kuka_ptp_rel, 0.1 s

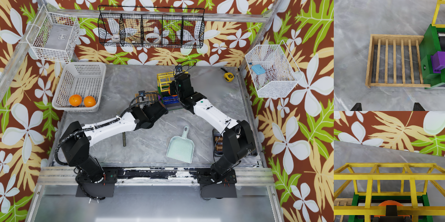R joints 31 94 71 -8 17 10, 443 -92 227, 86 18 -48, 20 -98 0, 22. L joints -54 94 70 -40 -46 -56, 316 70 171, 77 16 -62, 20 -98 0, 48. Camera -161 -26 981, 49 -2 -87, 0 -100 2

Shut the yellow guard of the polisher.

R: PTP_REL {A1 0.47, A2 -0.95, A3 -2.87, A4 1.59, A5 0.32, A6 0.43}
R: GRIP(19.4)
L: GRIP(47.3)
